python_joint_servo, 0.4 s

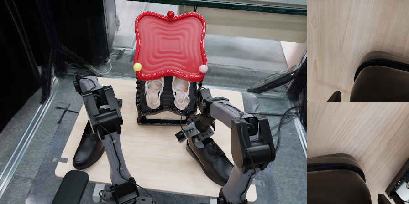R joints 19 94 63 -47 -7 -109, 302 -50 67, 15 19 -97, 77 59 24, 46. L joints 32 114 89 -55 14 112, 368 368 66, 25 -12 -96, -96 -16 -22, 46. Camera -366 54 974, 68 7 -73, 13 -99 1
right.servo_j([0.331, 1.632, 1.096, -0.818, -0.123, -1.896])
right.gripper.move(0.046)
left.servo_j([0.563, 1.994, 1.551, -0.967, 0.250, 1.960])
left.gripper.move(0.046)

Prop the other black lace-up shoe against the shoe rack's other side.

right.servo_j([0.332, 1.636, 1.097, -0.819, -0.126, -1.895])
right.gripper.move(0.000)
left.servo_j([0.561, 1.999, 1.558, -0.975, 0.249, 1.959])
left.gripper.move(0.001)
